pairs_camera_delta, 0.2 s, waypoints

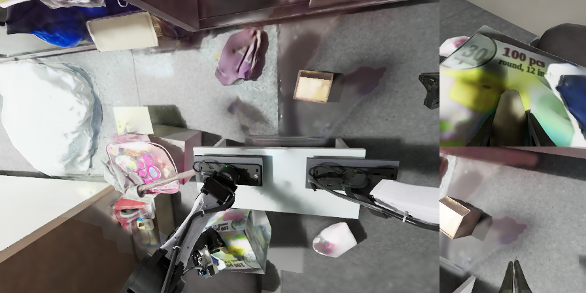R 533 -179 587, -10 -60 79, 93 -34 -14, 0. L 3 370 832, 71 44 54, -68 61 41, 35. Camera 958, -28 28 -92

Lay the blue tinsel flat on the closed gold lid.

R: position x=+0 y=+0 z=+0 rotation rx=+0.0 ry=+0.0 rz=-0.1 grip=+1 | L: position x=-1 y=+0 z=+1 rotation rx=+0.6 ry=-0.5 rz=+0.2 grip=+14
